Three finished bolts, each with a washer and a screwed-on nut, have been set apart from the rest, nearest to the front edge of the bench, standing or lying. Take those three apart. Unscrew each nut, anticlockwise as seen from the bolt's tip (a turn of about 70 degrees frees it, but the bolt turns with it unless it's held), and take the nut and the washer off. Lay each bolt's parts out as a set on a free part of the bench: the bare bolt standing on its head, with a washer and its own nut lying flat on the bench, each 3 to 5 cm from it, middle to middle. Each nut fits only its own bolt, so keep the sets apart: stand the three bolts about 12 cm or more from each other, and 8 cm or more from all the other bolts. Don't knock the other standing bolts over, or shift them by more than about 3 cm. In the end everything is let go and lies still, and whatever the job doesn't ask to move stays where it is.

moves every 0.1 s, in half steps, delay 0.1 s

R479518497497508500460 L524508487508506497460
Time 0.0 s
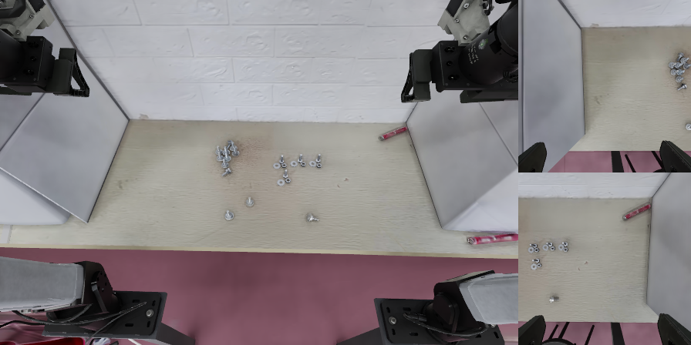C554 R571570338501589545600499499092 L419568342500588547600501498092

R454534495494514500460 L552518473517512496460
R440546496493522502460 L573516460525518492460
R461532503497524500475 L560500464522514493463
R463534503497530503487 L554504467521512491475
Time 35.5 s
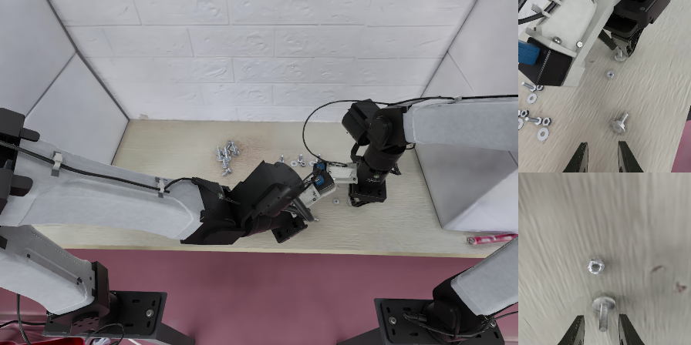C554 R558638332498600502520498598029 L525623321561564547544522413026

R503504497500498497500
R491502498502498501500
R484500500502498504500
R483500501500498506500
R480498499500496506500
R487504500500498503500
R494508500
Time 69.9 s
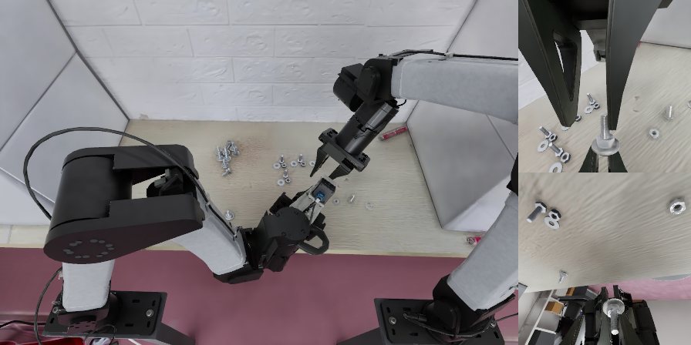C554 R531618331452584474574523437028 L532623332551518584579529446009

R503516484494500498500
R503516484494500498500
R503516484494500498500
R503516484494500498500
R502512486
R499506492
R500502497
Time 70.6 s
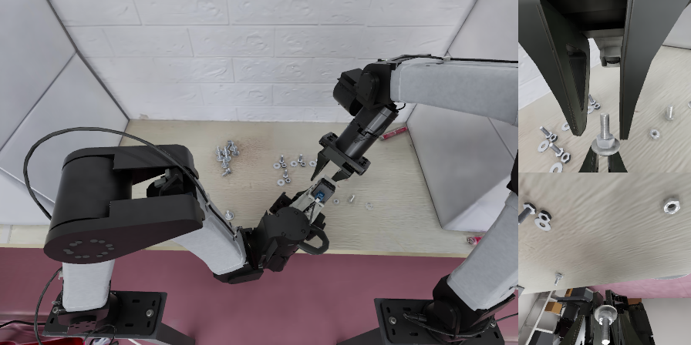C554 R532619330452584472574521436028 L532623332551518584579529446009

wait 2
R494502492499498502500
R488502487499496502500
R489502488497496500472
R491500489499496502472
R492498494499496502489
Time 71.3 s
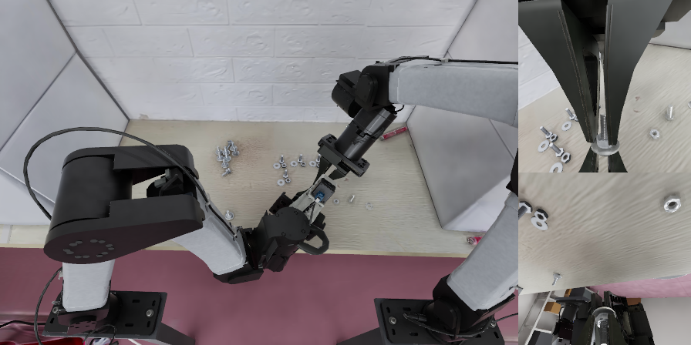C554 R531620329453584472574520436011 L532623332551518584579529446009

R492500494499496502489
R492498494499496502489
R492498494521460513490
R492498494542422525490
R492498494561390536490
R492498494570372541490
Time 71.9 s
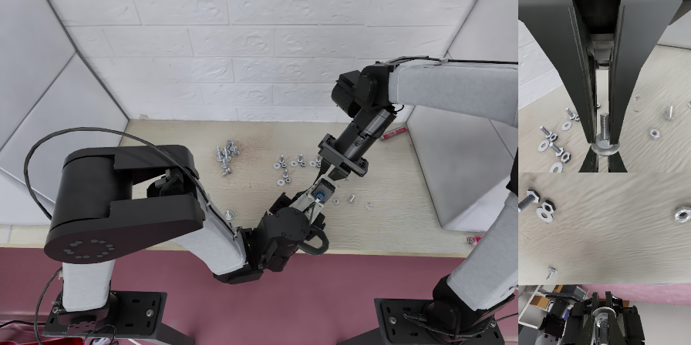C554 R531620329453584472582530452011 L531623332551518584579529446009

R494498492574366545490
R494498495577362545490
R494498495579360546490
R495498493579360546490
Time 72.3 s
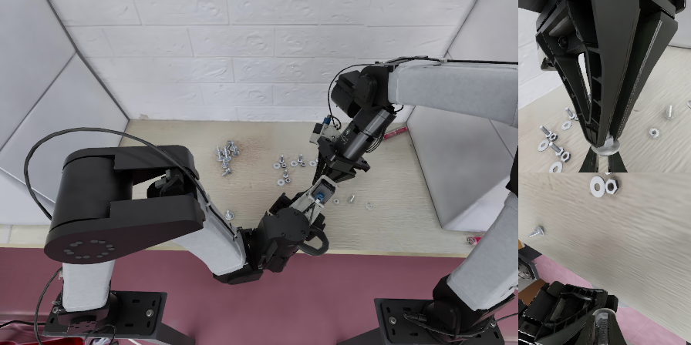C554 R532620329453584472582553520011 L532623331551518584579529446009

R495498493579358546490
R495498493579358546490
R495498493579358546490
R495498493579358546490 L502496501
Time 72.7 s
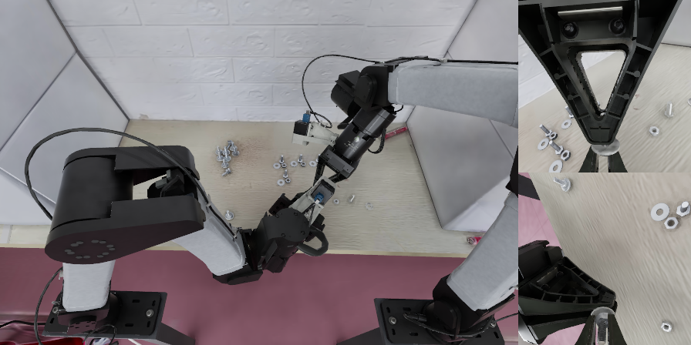C554 R532621329453584473536547581011 L531624331551519584579530446009

R503486503558398534490 L503496503
R514472512537438521490 L503496503
R517462520522468511490 L503496503
R516454521515482507490 L500496503
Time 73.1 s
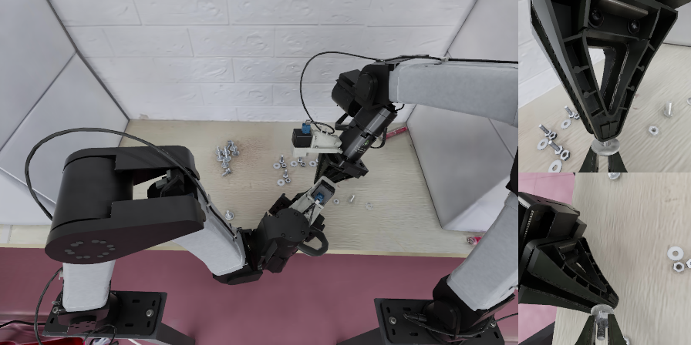C554 R533620329453584472488525596011 L531624331551519584578530445009

R515454523512488505490 L500496503
R515456523509492505490 L500496503
R509462523512494505490 L500496503
R503468524512496505490 L500496503
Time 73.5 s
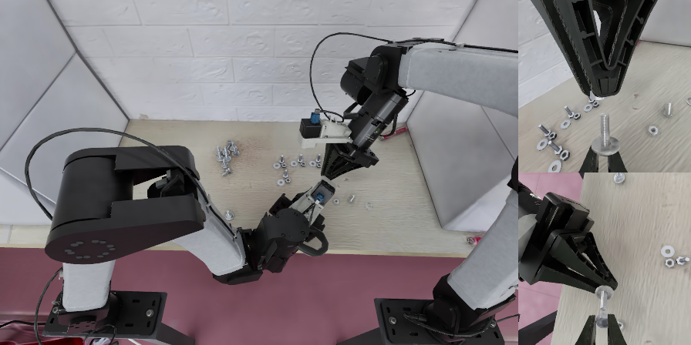C554 R536614331453584472483523596011 L531624331551519584578530445009

R501480514507496504490 L500496503
R502490507 L502496501
R502498501502498501490 L502496501
R503502497500498503490 L502496501
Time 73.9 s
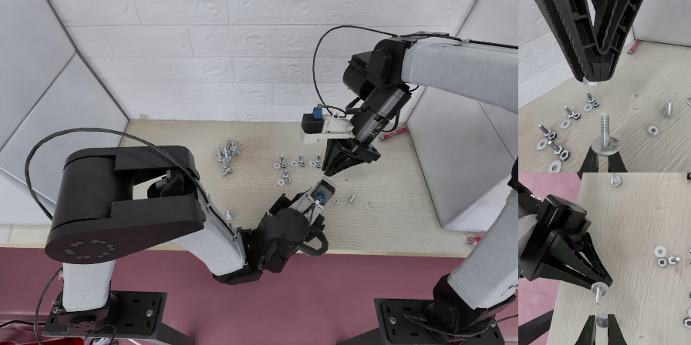C554 R536613332452584473483521596012 L531624331551519584578530445009

R501502496 L502496501
R502502494 L502496501
L502496501
L502496501
L503496500
L503496500
L502496501
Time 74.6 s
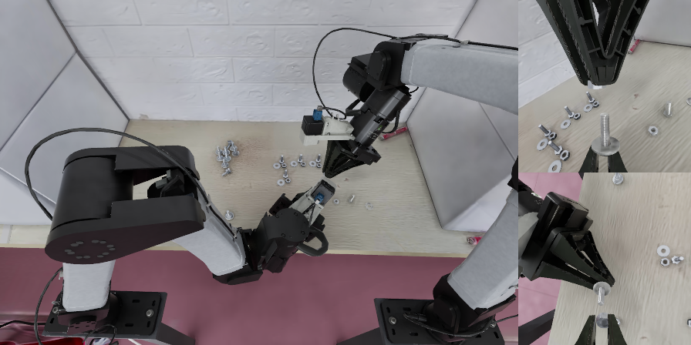C554 R536613332453584473482521596012 L531624331551519584578530445009

L502496501
R498496499 L502496501
R498496499 L502496501
R498496499 L502496501
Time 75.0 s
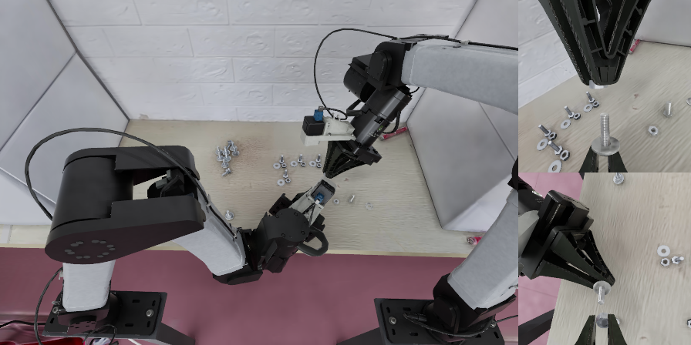C554 R536613332452584473482521596012 L531624331551519584578530445009

L503496500
L503496500
L502496501
R519494524508500491490 L500498500
R538492548514502480490 L501502498500500500492
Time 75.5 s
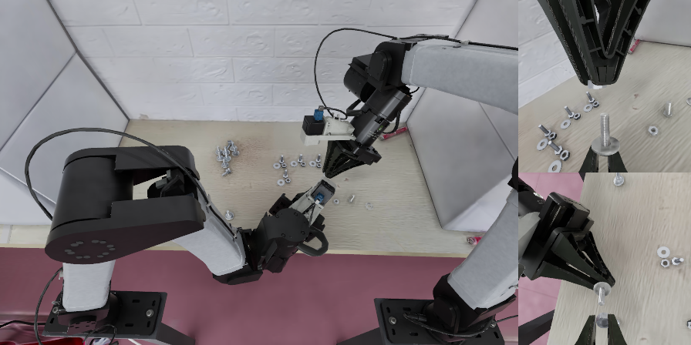C554 R536613332452583473482521596012 L531624331551519584578530445009

R537492550516500482490
R537512561519500477490
R542534565519498472490
R545542570520500467490
